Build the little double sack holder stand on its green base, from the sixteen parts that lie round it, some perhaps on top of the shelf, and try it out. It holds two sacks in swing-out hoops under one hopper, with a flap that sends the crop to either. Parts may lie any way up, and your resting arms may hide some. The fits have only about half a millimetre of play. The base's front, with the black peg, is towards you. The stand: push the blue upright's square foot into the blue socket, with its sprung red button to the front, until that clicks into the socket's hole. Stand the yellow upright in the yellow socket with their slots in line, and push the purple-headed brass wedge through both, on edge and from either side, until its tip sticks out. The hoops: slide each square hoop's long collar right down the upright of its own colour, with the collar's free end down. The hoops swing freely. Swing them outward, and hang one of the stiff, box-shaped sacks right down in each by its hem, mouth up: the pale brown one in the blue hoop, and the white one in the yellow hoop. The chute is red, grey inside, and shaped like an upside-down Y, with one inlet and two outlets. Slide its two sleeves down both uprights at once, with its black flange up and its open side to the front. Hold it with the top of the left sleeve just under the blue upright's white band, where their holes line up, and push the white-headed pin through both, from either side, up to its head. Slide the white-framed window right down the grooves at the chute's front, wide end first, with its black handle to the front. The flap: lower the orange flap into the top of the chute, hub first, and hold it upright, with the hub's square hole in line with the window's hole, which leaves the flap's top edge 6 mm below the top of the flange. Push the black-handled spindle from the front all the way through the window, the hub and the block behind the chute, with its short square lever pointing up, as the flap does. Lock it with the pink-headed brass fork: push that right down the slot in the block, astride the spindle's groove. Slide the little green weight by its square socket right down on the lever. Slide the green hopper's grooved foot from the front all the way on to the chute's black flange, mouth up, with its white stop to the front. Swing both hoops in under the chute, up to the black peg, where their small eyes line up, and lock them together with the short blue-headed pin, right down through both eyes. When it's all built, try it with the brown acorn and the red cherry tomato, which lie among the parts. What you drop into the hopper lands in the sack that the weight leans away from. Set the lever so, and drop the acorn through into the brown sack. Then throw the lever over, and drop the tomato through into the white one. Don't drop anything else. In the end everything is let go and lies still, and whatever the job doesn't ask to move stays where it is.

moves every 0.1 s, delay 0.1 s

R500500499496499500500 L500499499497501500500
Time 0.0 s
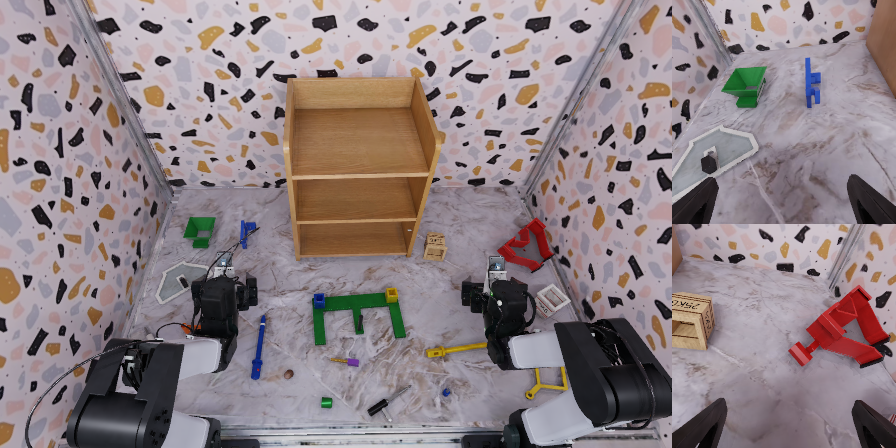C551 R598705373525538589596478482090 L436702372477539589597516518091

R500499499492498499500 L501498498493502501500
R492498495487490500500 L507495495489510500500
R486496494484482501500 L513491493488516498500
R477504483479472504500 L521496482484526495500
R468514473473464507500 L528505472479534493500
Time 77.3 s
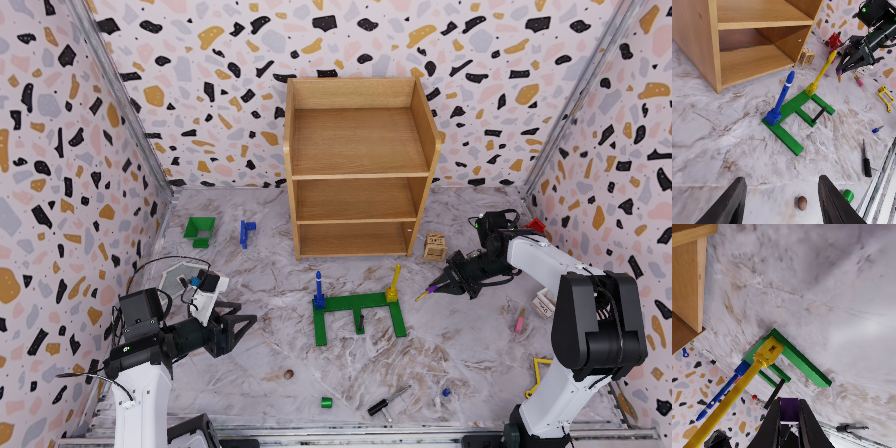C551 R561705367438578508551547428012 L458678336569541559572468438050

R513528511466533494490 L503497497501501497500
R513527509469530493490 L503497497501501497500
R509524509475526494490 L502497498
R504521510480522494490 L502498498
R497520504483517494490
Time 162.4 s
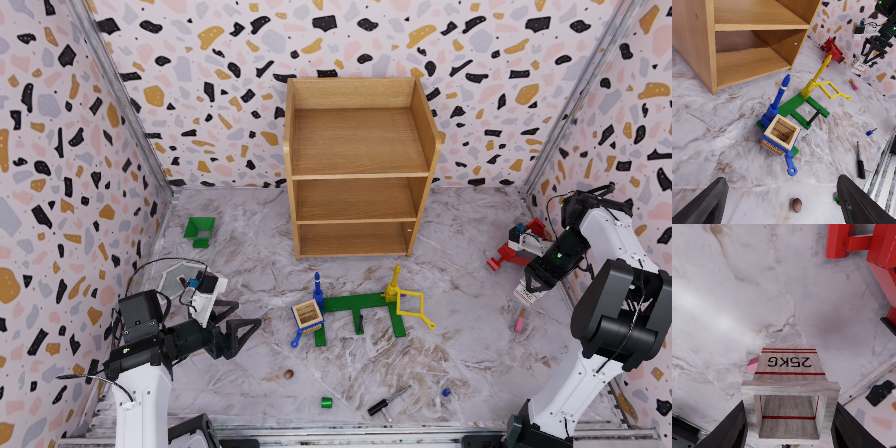C551 R617697364493600498580507560055 L459677335571539559570465438077

R422470490499483507490
R425476492499482502490
R428482494499480498490
R428485495501479496490
R429484496504478495490
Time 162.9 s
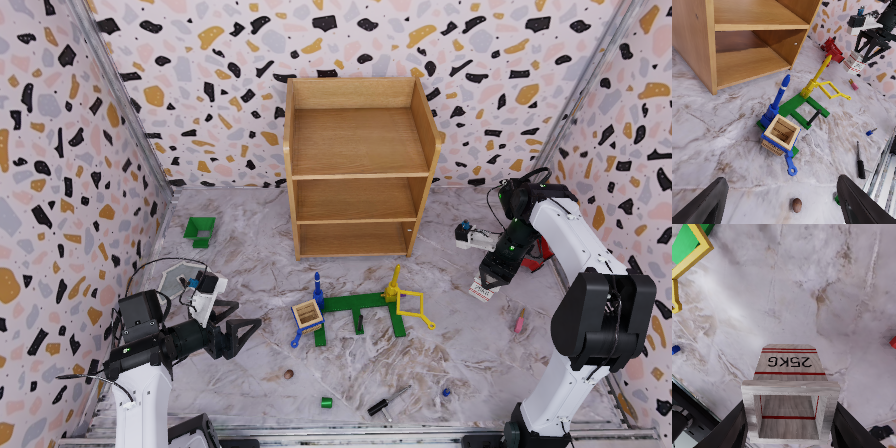C551 R586690362490599493558511581055 L459677335571539559570465438077

R431484493505478495490
R433484491506478495490
R440490489507480496490
R446497490507482497490
R459505495507487499490
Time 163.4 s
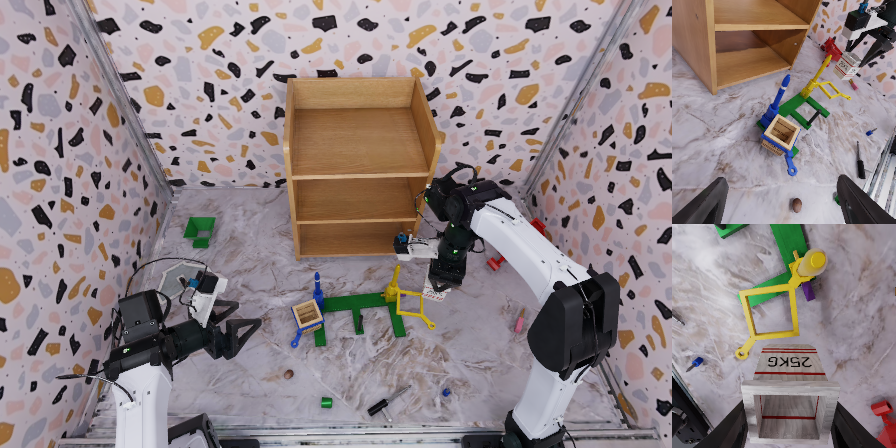C551 R557685358496600497526504597055 L459677335571539559570465438077

R467509501508491501490
R483514501505496500490
R494516499501499499490
R500510501
R499504502
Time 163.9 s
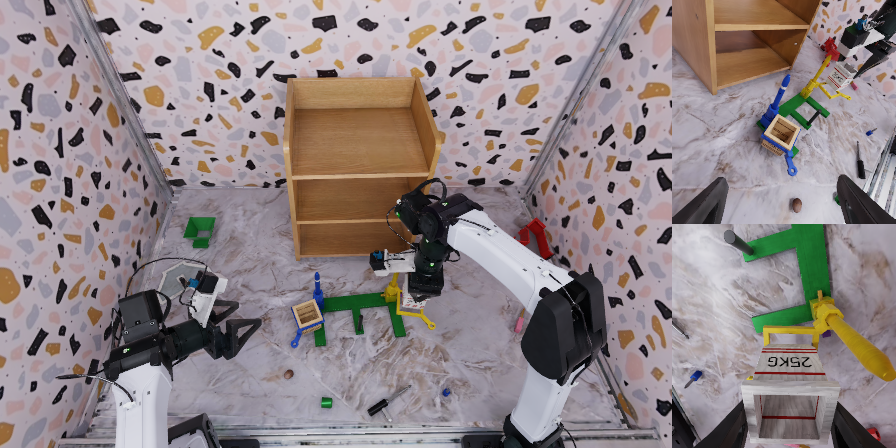C551 R547690355497600499514501599055 L459677335571539559570465438077

R499502503
R499502502
R499501502
R500502502
R500501501
